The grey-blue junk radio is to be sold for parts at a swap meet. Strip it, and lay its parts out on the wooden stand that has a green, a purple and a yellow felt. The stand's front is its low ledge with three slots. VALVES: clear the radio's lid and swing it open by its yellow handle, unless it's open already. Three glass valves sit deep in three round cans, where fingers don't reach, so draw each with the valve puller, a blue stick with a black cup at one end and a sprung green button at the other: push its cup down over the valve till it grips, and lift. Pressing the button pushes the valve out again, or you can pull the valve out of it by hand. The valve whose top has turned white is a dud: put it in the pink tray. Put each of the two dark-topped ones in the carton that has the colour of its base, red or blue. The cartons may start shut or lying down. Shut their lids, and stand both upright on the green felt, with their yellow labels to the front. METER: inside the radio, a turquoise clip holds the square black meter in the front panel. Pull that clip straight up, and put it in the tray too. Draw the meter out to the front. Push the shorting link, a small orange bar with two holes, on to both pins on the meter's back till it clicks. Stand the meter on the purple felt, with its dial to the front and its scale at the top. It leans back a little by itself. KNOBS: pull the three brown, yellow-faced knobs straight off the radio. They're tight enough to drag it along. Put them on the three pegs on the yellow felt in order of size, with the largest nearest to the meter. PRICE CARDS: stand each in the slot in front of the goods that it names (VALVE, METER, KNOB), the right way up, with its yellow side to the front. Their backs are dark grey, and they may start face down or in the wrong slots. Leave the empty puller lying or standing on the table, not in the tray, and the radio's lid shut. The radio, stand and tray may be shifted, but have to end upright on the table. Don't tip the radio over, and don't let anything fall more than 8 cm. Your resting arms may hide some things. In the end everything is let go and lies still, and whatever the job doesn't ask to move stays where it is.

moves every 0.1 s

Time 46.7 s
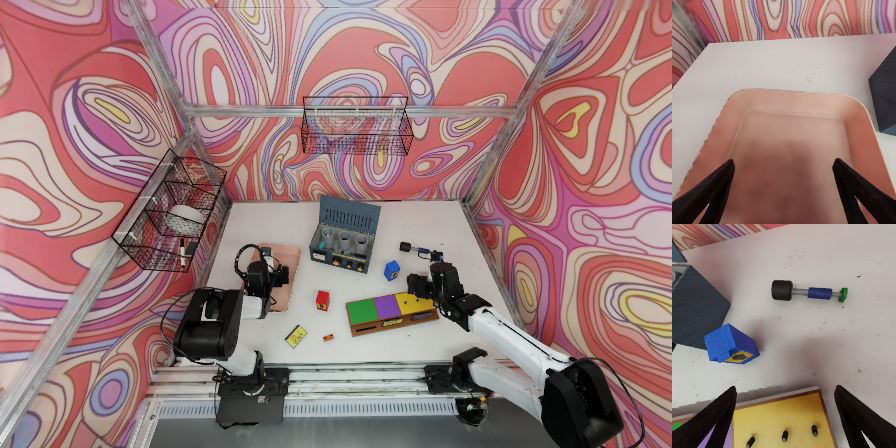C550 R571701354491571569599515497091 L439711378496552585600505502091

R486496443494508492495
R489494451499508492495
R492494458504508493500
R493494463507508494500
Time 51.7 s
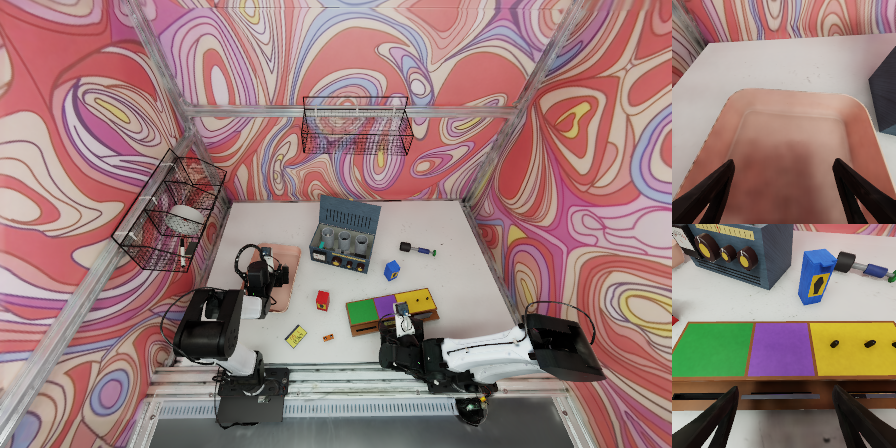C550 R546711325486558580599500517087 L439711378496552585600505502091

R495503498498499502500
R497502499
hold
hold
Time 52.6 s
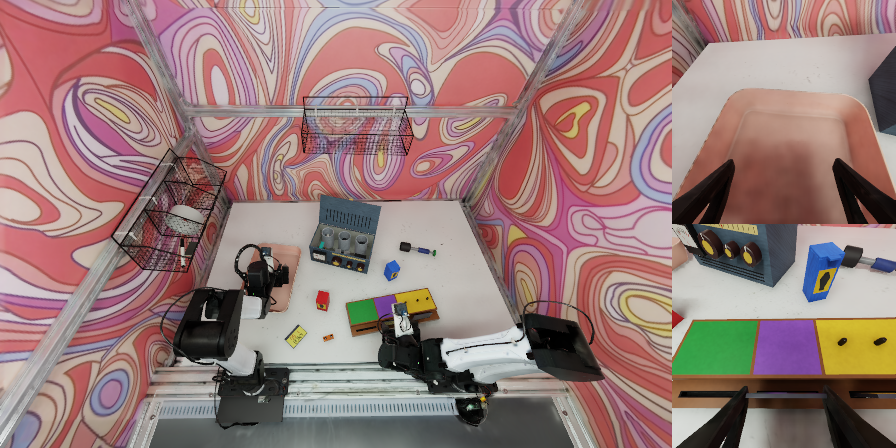C550 R545712325485559579598501518066 L439711378496552585600505502091

R501499500500500500481
R499499500500500500486
R499499500500500500486
R499499500500500501486
R502493499499500498490
R504486499499500496490
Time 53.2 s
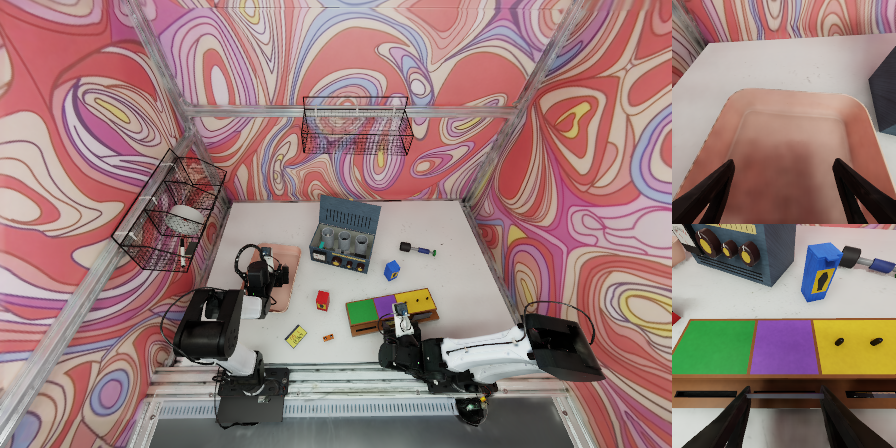C550 R546711325485559579598501518063 L439711378496552585600505502091

R493478498499501498490
R483474496499502500490
R468478494500502501490
R459483492
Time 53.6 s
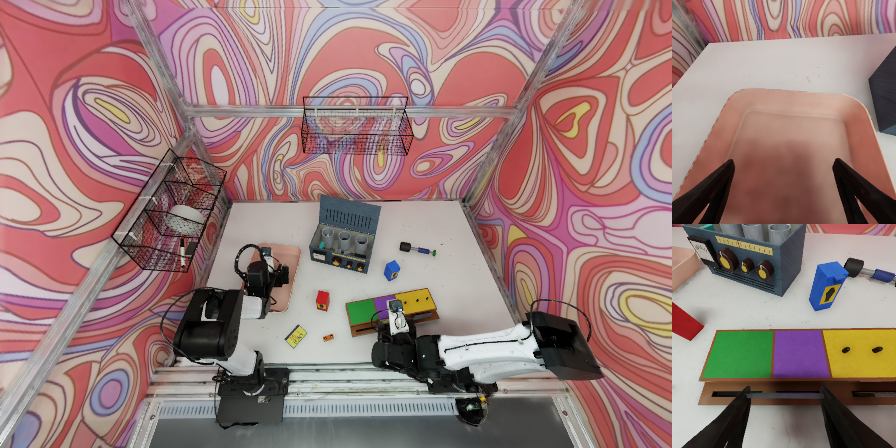C550 R540705324485560579598502517063 L439711378496552585600505502091

R460487493501501500490
R463487495503501500490
R472491497503501500490
R478497498503502500490
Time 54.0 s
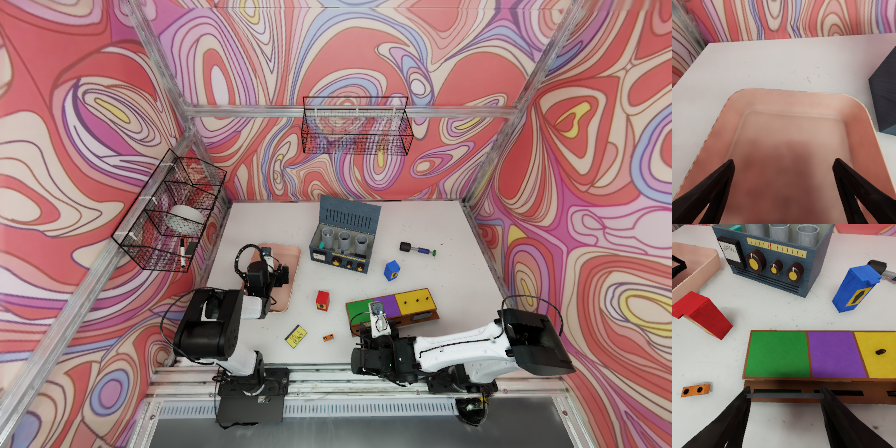C550 R527703322484561577598501519063 L439711378496552585600505502091

R488504500504502500490
R493507501504502501490
R496507502504502502490
R499508502504502501490
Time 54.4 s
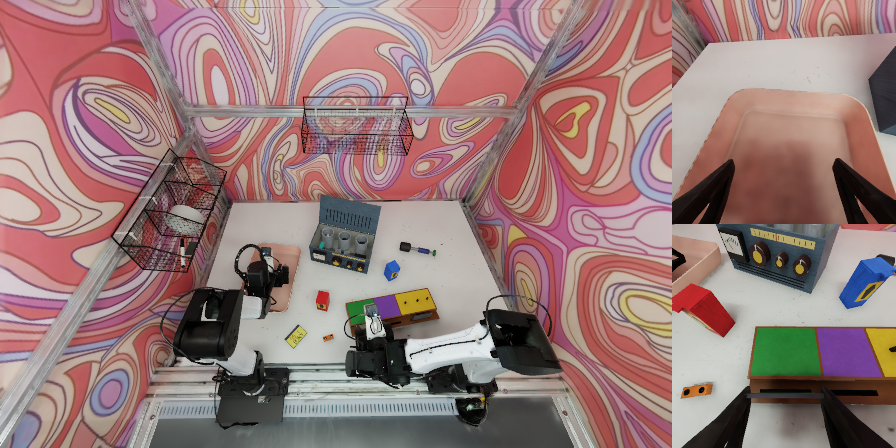C550 R524706321485562577598501519063 L439711378496552585600505502091

R501506502504502500490
R502503502504502500490
R501499502504501500490
R502498502504501500490
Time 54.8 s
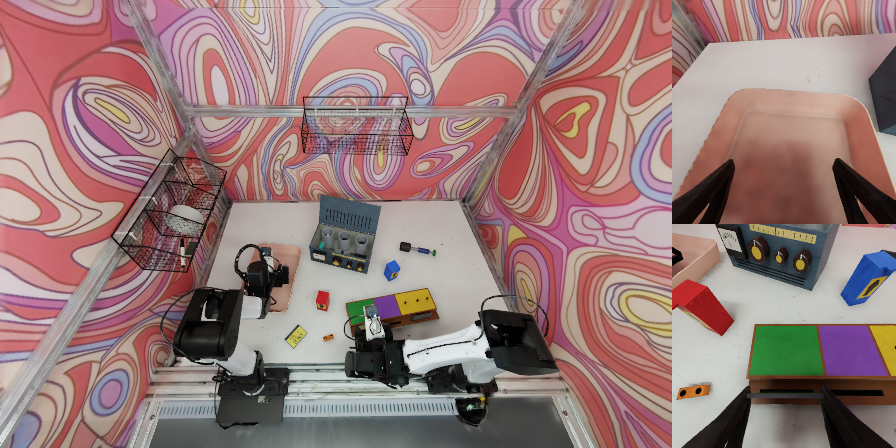C550 R524707321485562577598501518063 L439711378496552585600505502091

R502498502504501500490
R502498502504501500490
R502499502504501500490
R501499502
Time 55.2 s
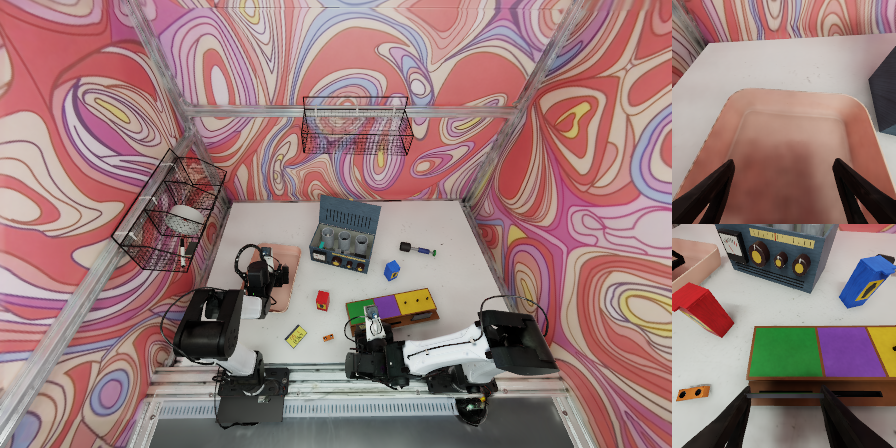C550 R524707321485560579598501518063 L439711378496552585600505502091

R501500502
hold
hold
hold
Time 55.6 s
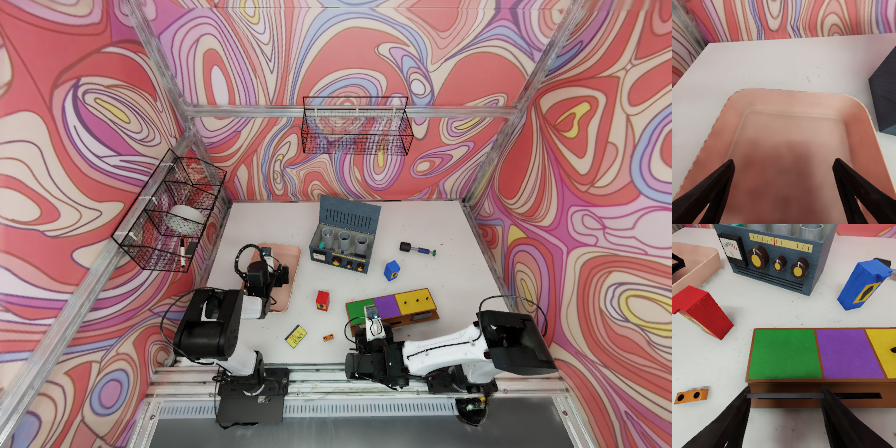C550 R524707322486558580598500517063 L439711378496552585600505502091

hold
R500503500
R499506499
R499507499
R499507499499500500490
R499503499
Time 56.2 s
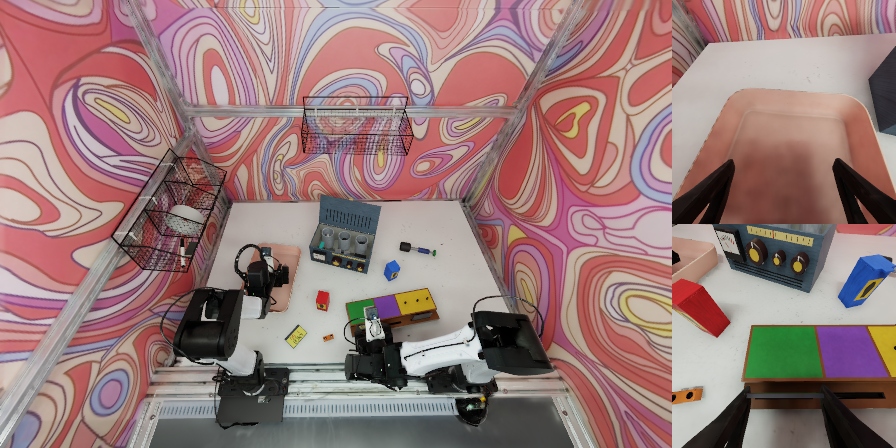C550 R524709322486558580599499517063 L439711378496552585600505502091

R498501499
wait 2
R499502499
R499503499
R499502499
